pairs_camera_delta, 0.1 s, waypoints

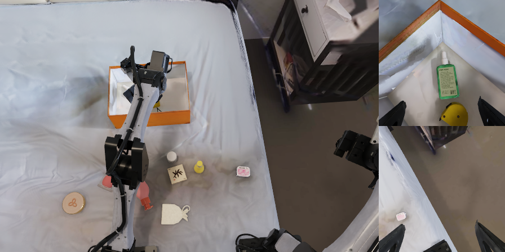R 422 62 666, 20 -5 98, 90 40 -16, 92. L -189 -133 979, -49 -5 87, 66 -67 33, 91. Camera 954, 0 -39 -92

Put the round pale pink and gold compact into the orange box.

R: position x=+0 y=+0 z=+0 rotation rx=+0.0 ry=+0.0 rz=-0.1 | L: position x=+6 y=-1 z=-70 rotation rx=+2.5 ry=+0.4 rz=-0.8 grip=+1
